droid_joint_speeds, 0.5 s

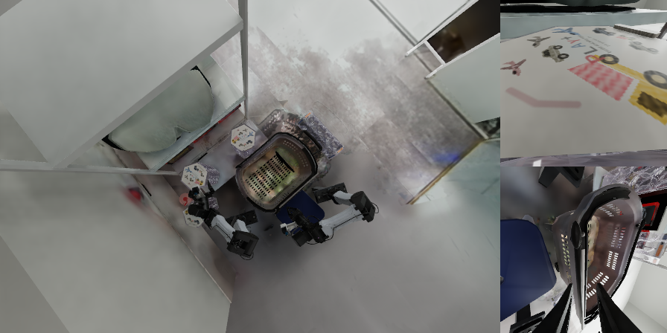R joints 108 90 69 -62 39 -8, 8 7 342, 57 30 -77, 71 29 64, 34. L joints 47 72 26 13 42 23, 302 468 318, 91 1 -41, 1 -100 0, 95. Camera 257 165 1449, 5 -1 -100, -29 -96 0

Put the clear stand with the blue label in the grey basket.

[0.00, 0.00, 0.00, 0.00, 0.00, 0.00, 0.64, 0.00, 0.00, 0.00, 0.00, 0.00, 0.00, 0.00]
